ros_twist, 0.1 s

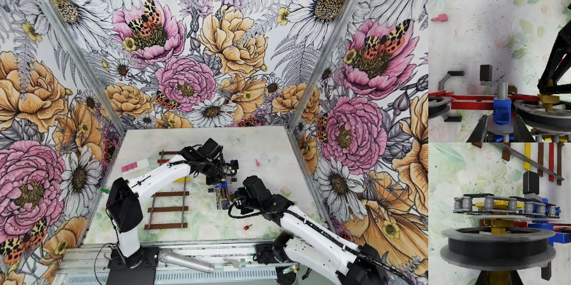R 200 -116 128, 41 52 -75, 85 8 52, 18. L 270 -74 177, 2 -54 -84, -100 -2 -1, 27. Camera -98 -26 885, 63 -1 -77, -3 -100 0

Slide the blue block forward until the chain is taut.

right_twist: {linear: {x: 0.000, y: 0.000, z: 0.000}, angular: {x: 0.00, y: 0.00, z: 0.00}}
right_gripper: {position: 0.000}
left_twist: {linear: {x: 0.001, y: -0.009, z: -0.011}, angular: {x: 0.03, y: 0.01, z: 0.03}}
left_gripper: {position: 0.027}
